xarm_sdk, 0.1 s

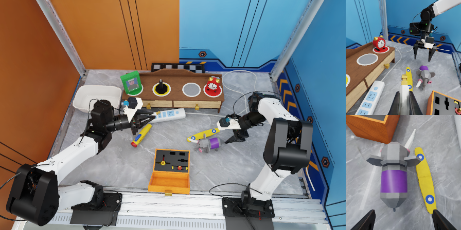R 286 -226 97, -10 63 -77, 97 22 6, 74. L 284 83 236, 36 -92 -16, -93 -37 4, 12. Camera -134 -26 905, 54 4 -84, 4 -100 -2
right.set_servo_cartesian([286.3, -226.3, 96.8, 175.9, -39.5, 105.3])
right.set_gripper_position(666)
left.set_servo_cartesian([284.3, 83.3, 236.1, 165.3, -80.8, -53.4])
left.set_gripper_position(108)

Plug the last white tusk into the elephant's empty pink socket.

right.set_servo_cartesian([271.7, -227.2, 91.5, 180.6, -39.9, 102.3])
right.set_gripper_position(664)
left.set_servo_cartesian([284.4, 83.3, 235.8, 165.3, -80.7, -53.4])
left.set_gripper_position(0)
